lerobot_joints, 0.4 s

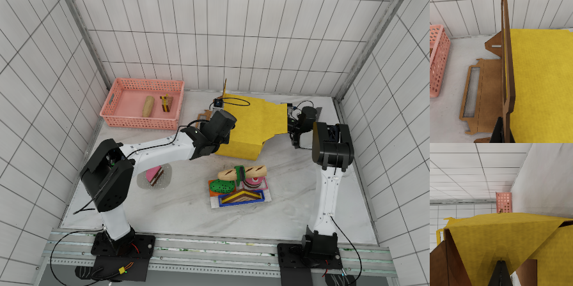R joints -4 140 78 53 -64 83, 544 -182 74, 48 87 -8, -5 -6 -100, 0. L joints -47 101 74 -15 -33 -26, 394 15 174, 82 -9 -57, -11 -99 0, 2. Camera -145 0 856, 56 3 -83, 5 -100 1
{"right_j1.pos": -3.8, "right_j2.pos": 140.1, "right_j3.pos": 78.2, "right_j4.pos": 53.2, "right_j5.pos": -64.2, "right_j6.pos": 82.7, "right_grip.pos": 0, "left_j1.pos": -47.1, "left_j2.pos": 101.2, "left_j3.pos": 74.3, "left_j4.pos": -14.6, "left_j5.pos": -32.6, "left_j6.pos": -25.9, "left_grip.pos": 3}

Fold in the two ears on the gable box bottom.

{"right_j1.pos": -3.6, "right_j2.pos": 138.8, "right_j3.pos": 77.9, "right_j4.pos": 53.5, "right_j5.pos": -64.8, "right_j6.pos": 82.6, "right_grip.pos": 0, "left_j1.pos": -47.1, "left_j2.pos": 101.2, "left_j3.pos": 74.3, "left_j4.pos": -14.6, "left_j5.pos": -32.8, "left_j6.pos": -25.9, "left_grip.pos": 0}
